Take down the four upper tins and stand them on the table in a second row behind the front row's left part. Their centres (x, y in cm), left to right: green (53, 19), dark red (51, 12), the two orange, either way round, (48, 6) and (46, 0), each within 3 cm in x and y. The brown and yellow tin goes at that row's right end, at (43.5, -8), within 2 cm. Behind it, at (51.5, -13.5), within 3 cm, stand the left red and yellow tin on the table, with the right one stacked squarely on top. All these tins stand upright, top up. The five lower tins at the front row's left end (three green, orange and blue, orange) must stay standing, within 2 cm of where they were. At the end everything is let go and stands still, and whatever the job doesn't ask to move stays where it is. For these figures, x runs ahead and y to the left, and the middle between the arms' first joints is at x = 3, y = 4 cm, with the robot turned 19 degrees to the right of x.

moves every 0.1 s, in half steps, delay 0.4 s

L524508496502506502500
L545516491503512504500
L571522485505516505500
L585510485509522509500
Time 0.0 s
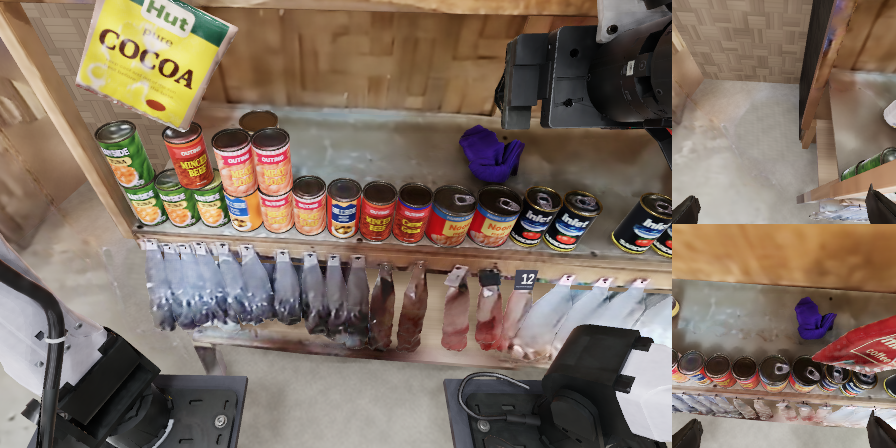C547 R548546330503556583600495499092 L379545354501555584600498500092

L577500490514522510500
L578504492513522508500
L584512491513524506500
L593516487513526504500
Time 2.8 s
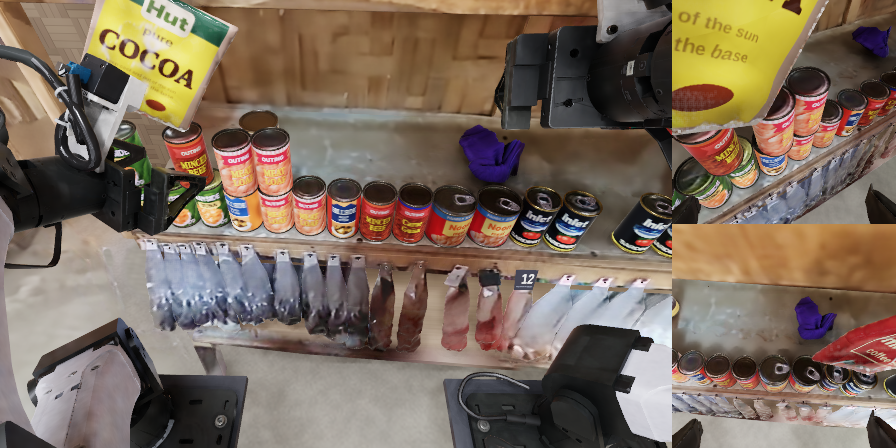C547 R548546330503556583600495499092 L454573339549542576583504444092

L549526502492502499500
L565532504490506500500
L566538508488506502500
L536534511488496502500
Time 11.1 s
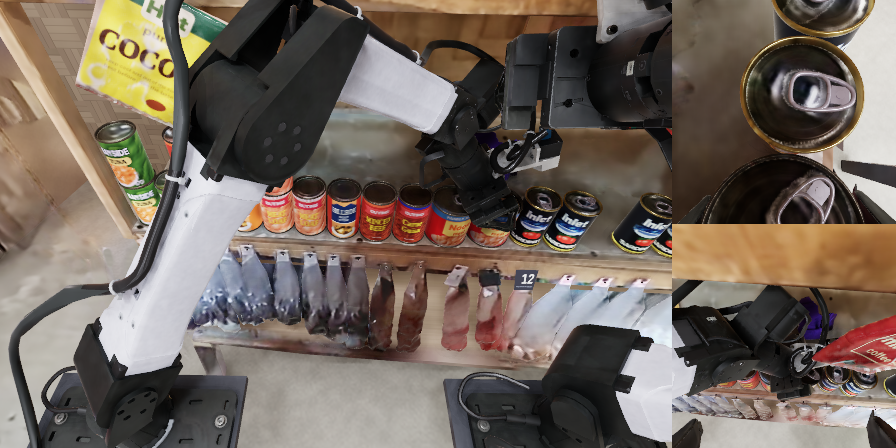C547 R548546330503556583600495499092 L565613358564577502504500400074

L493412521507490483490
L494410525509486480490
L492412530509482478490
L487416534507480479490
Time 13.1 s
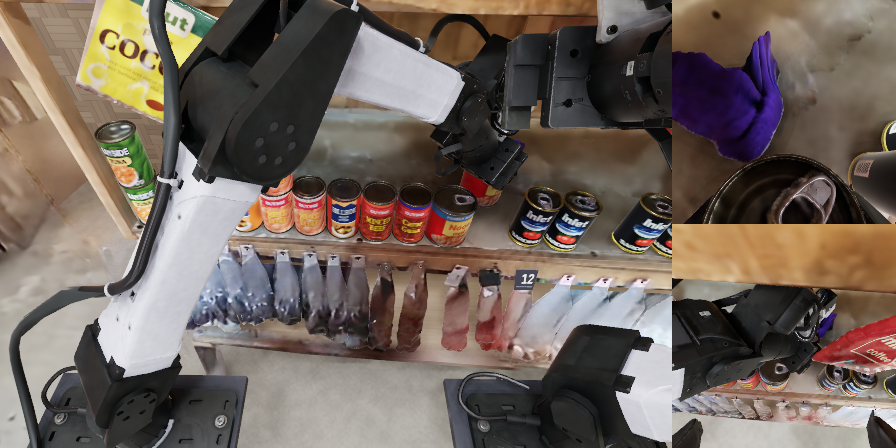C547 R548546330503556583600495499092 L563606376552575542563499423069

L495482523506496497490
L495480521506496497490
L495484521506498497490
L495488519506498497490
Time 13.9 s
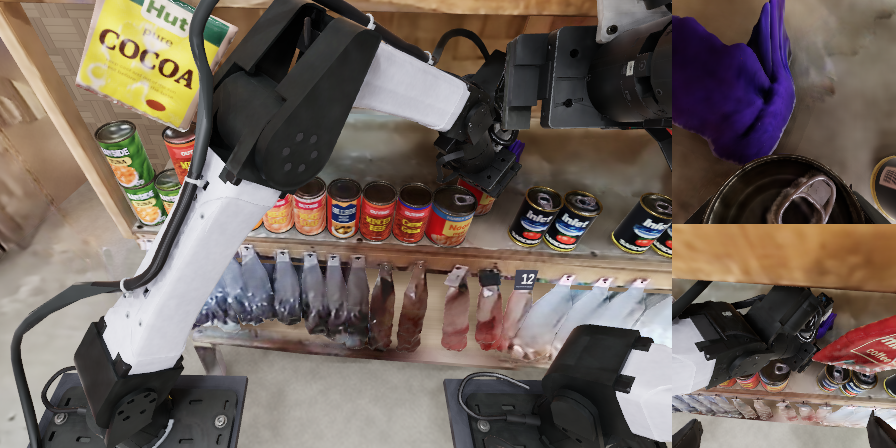C547 R548546330503556583600495499092 L563612378547578540565499424069

L488494512
L488494512
L488494512
L487494510
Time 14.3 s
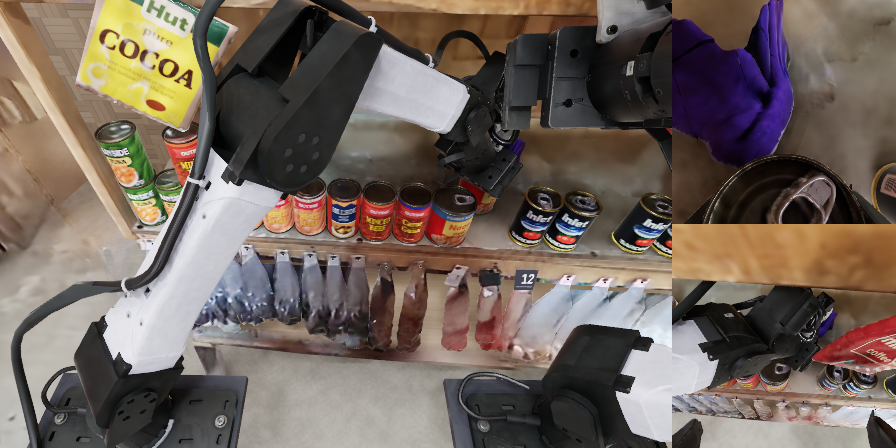C547 R548546330503556583600495499092 L564612379548577541565499424069

L489494510
L491496505
L492494503
L492496503
L492494501
L494496501
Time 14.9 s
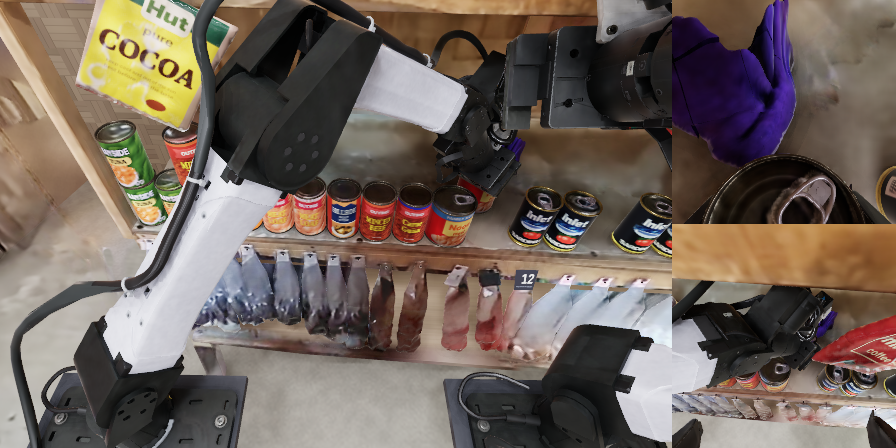C547 R548546330503556583600495499092 L563612380549577542566500424069

L494496501
L494494501
L496496501
L498496500
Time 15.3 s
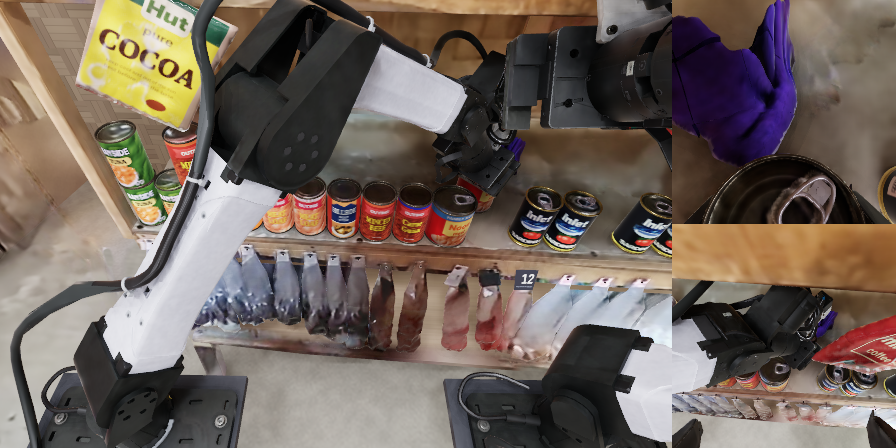C547 R548546330503556583600495499092 L563612380549577542565500424069

L500494500
L500496500
L500494500
L502496500
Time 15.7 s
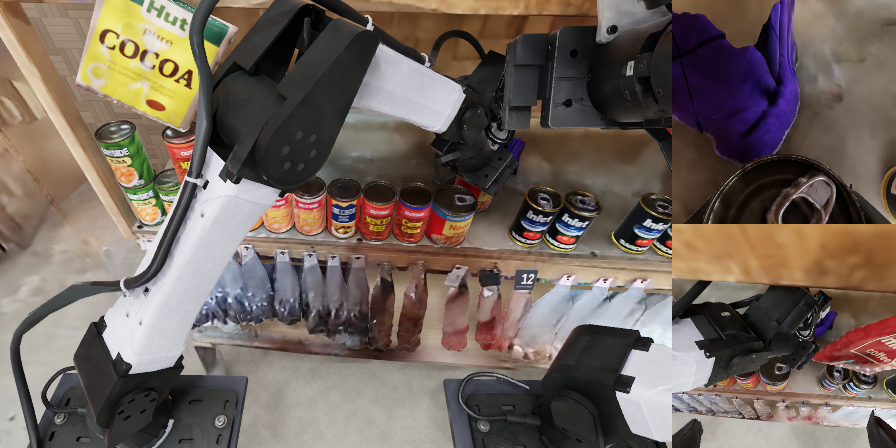C547 R548546330503556583600495499092 L562612380548577542566500425069

L502496500
L502496500
L502496500
L502496500
L504474499501500496518
L506452501505500493518
L499436494505500491512
L494432485503500493500
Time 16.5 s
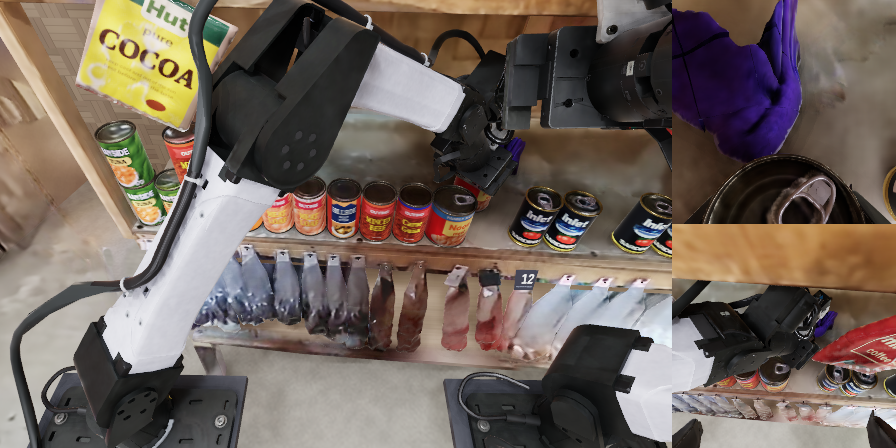C547 R548546330503556583600495499092 L562612380548577542566501425069

L488448474501502496500
L489468469501502496500
L473484468503502493500
L461488468506502489500
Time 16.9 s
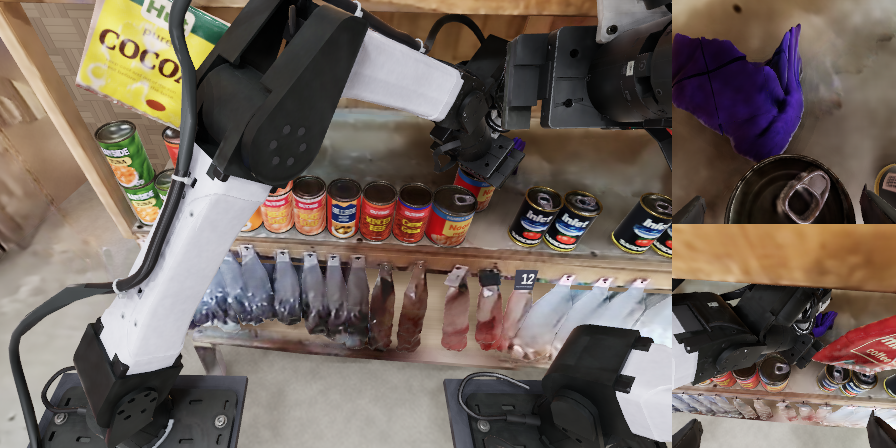C547 R548546330503556583600495499092 L561605380549575545567501425085

L445486462508502487500
L439480459510502486500
L447484460508502489500
L448490455507502491500
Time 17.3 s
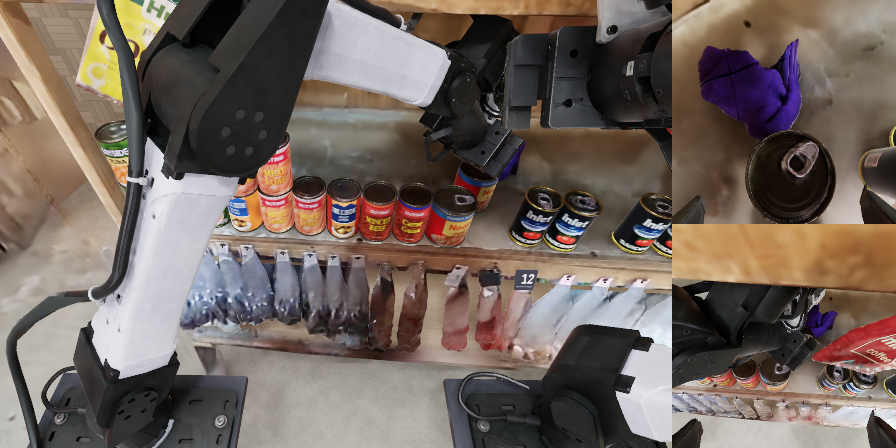C547 R548546330503556583600495499092 L556598377551572547567501426085

L445496456507500491500
L436498455505500493500
L457498468503500495500
L457498470503498495500
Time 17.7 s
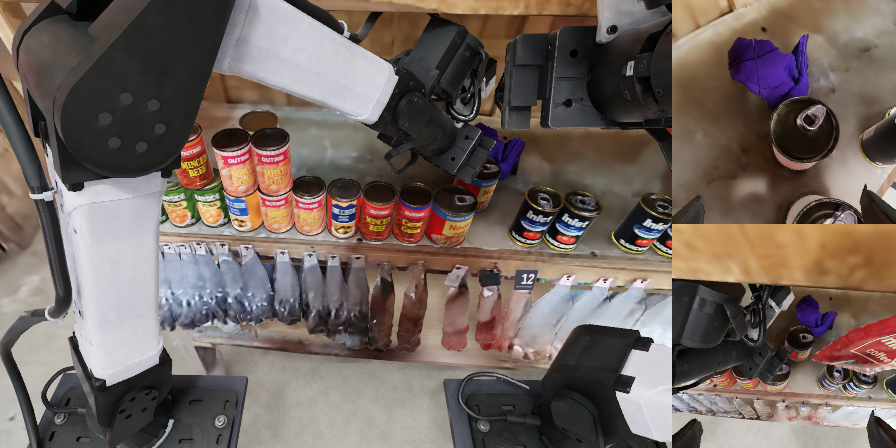C547 R548546330503556583600495499092 L546593372555565552569501427085

L450500467505498493500
L435502462505496493500
L457500472503496495500
L457502472503496495500
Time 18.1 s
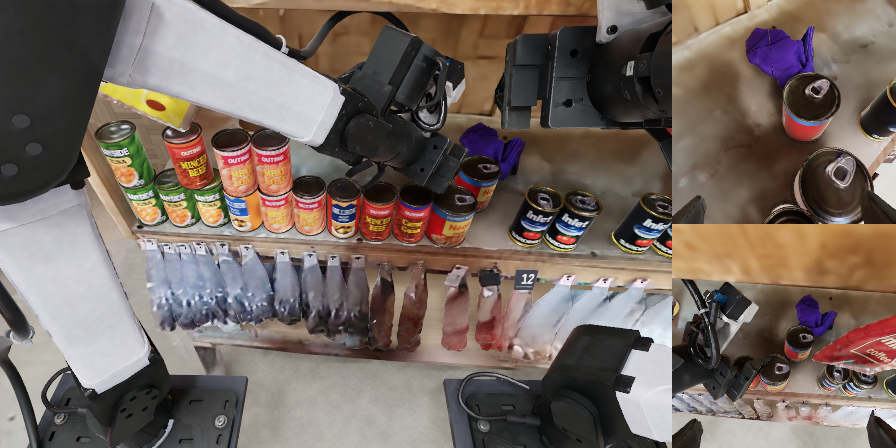C547 R548546330503556583600495499092 L534590365557560557570500429085

L451506469501494496500
L433506462501492496500
L458502474501494496500
R492512503502502502500 L456504475501494496500
